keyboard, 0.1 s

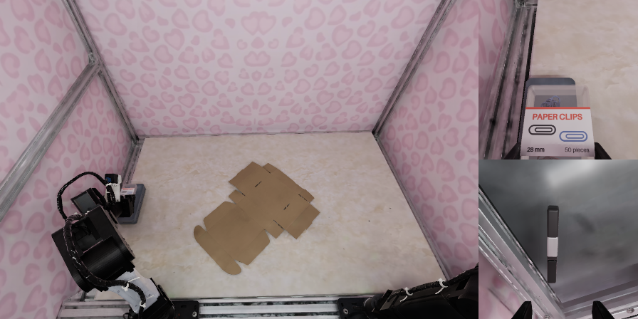R 567 766 -76, -1 100 5, -92 -3 39, 46. L -422 780 484, 0 57 82, 100 -1 0, 50. Camera 866, -1 76 64, 100 2 0

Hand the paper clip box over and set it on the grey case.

R> a1 f2 s6 e1 x1 L> x42
